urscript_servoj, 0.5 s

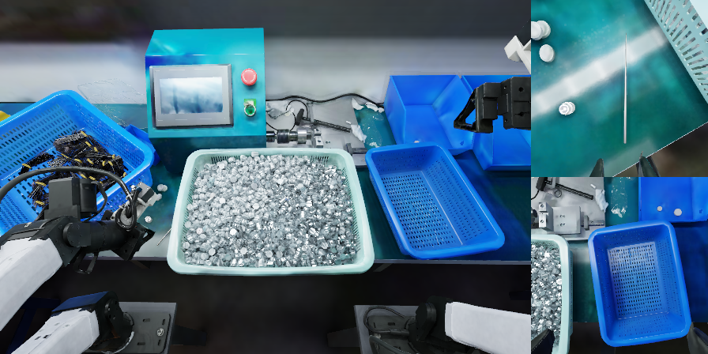R joints -14 78 100 -84 -6 -11, 277 -347 363, 49 -1 -87, -1 -100 0, 92. L joints 11 55 21 -35 18 38, 200 288 80, 41 -23 -88, -50 -87 0, 22. Camera -23 1 663, 54 1 -84, 1 -100 -1
servoj([-0.2366, 1.3532, 1.7439, -1.4679, -0.1015, -0.1909]) # right
rq_move(0) # right
servoj([0.1963, 0.9594, 0.3734, -0.6069, 0.3128, 0.6614]) # left
rq_move(193) # left

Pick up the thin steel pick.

servoj([0.1869, 1.0091, 0.3011, -0.4824, 0.3294, 0.6560]) # left
